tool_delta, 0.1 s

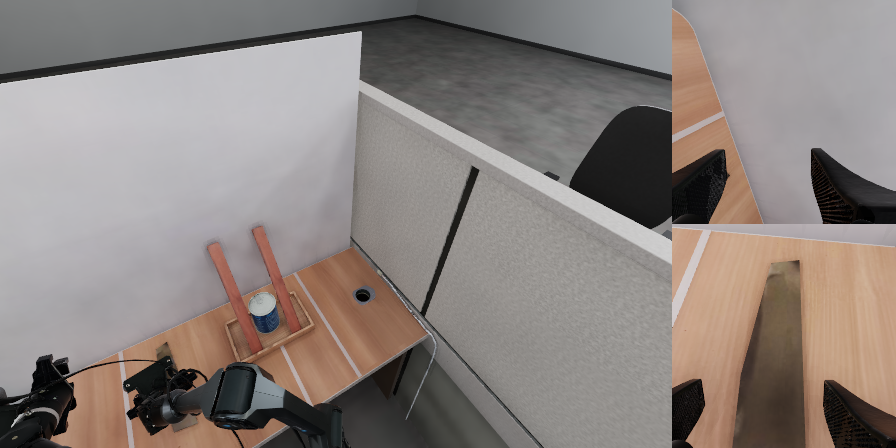R -469 917 317, -39 77 51, 80 1 61, 80. L -596 705 267, -46 49 74, -4 -84 54, 56. Camera 973, 0 69 73, 100 0 0

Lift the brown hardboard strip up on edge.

R495500506500500500501 L500500500500500500501
